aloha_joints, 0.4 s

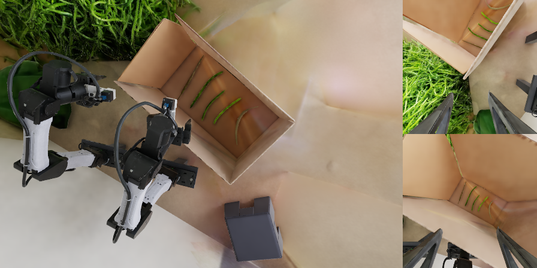R joints -13 77 98 -84 -6 -10, 274 -210 494, 47 1 -88, 0 -100 -1, 92. L joints -12 97 116 -90 13 74, 329 62 479, 27 -28 -92, -96 -8 -26, 57. Camera 372 -441 1367, -14 15 -98, 20 -96 -18
[-0.215, 1.691, 2.018, -1.570, 0.227, 1.290, 0.62, -0.224, 1.345, 1.709, -1.466, -0.103, -0.182, 1.00]

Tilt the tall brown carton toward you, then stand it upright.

[-0.318, 1.780, 2.118, -1.600, 0.282, 1.583, 0.61, -0.224, 1.345, 1.709, -1.466, -0.103, -0.182, 1.00]
